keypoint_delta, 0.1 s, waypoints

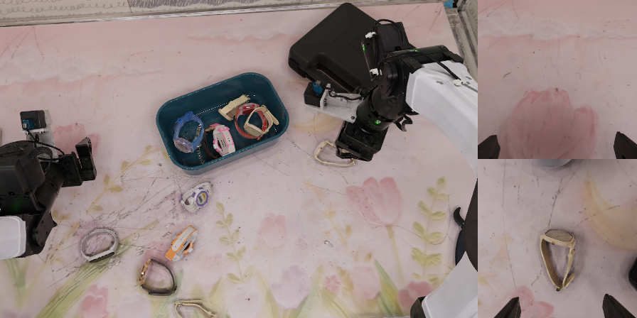R 187 718 378, -22 97 10, 41 0 91, 64. L -351 752 380, -7 52 85, 100 -1 9, 89. Camera 813, -2 91 42, 100 2 0

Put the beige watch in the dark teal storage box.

R489511510500500496506500503
